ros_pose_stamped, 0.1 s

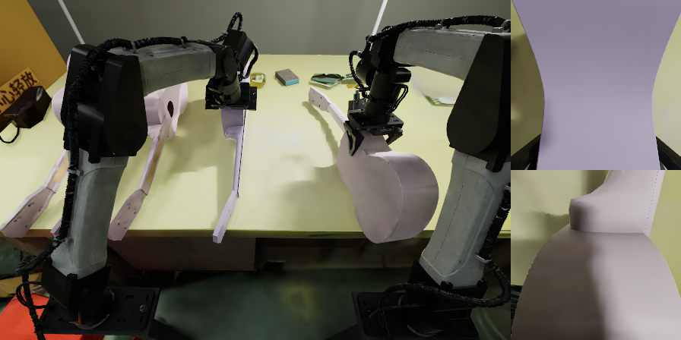R 345 -269 119, -17 -2 -99, 15 -99 -1, 65. L 523 74 118, 56 -1 -83, -2 -100 0, 93. Camera -90 -1 549, 64 1 -77, 2 -100 0
right_pose: {position: {x: 0.3448, y: -0.2687, z: 0.1186}, orientation: {x: 0.994, y: 0.073, z: -0.086, w: 0.003}}
right_gripper: {position: 0.0650}
left_pose: {position: {x: 0.5229, y: 0.0743, z: 0.1181}, orientation: {x: 0.956, y: -0.009, z: 0.292, w: 0.003}}
left_gripper: {position: 0.0933}

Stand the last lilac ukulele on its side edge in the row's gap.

right_pose: {position: {x: 0.3371, y: -0.2688, z: 0.1424}, orientation: {x: 0.993, y: 0.078, z: -0.084, w: 0.008}}
right_gripper: {position: 0.0242}
left_pose: {position: {x: 0.4946, y: 0.0801, z: 0.1306}, orientation: {x: 0.964, y: -0.009, z: 0.265, w: -0.006}}
left_gripper: {position: 0.0937}
